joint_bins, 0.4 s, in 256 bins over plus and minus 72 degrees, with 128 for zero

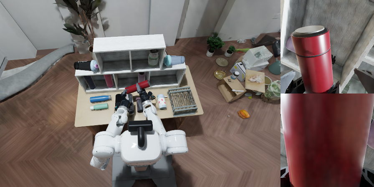R joints -87 -88 69 -88 66 -10 14, 545 1 229, 90 34 28, 39 -35 -85, 63. L joints 102 -72 -70 -126 -120 -22 23, 466 80 226, 95 -25 -19, 27 34 90, 78. Camera -185 7 1361, 50 -2 -87, -3 -100 0

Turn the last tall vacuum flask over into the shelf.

129 126 127 132 128 125 131 71 130 124 127 129 128 132 126 254
